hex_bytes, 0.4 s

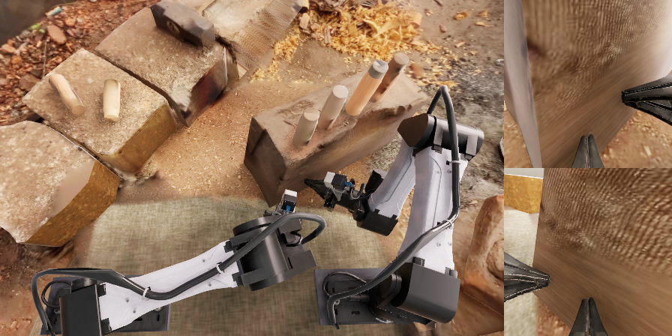R 171 720 240, -88 14 45, 44 -10 89, 0. L 107 732 205, 25 22 94, 97 0 -25, 0. Camera 784, 1 93 37, 100 -1 0

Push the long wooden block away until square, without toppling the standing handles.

7BC7A278D7A27D1856FFF7799647286A0797860FFF
